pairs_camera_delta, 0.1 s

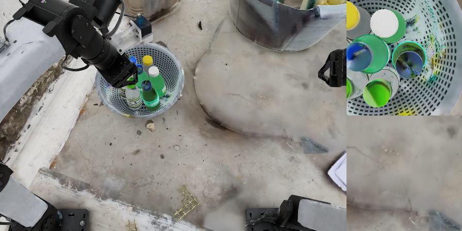R 342 -86 524, -2 -2 100, 100 1 2, 61. L -113 -105 615, 30 19 93, 61 71 -34, 59. Camera 742, 1 -41 -91

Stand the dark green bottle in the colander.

R: position x=+0 y=+0 z=+0 rotation rx=+0.1 ry=+0.0 rz=+0.0 grip=-1 | L: position x=-26 y=-7 z=-27 rotation rx=+2.2 ry=-4.1 rz=-8.5 grip=+1
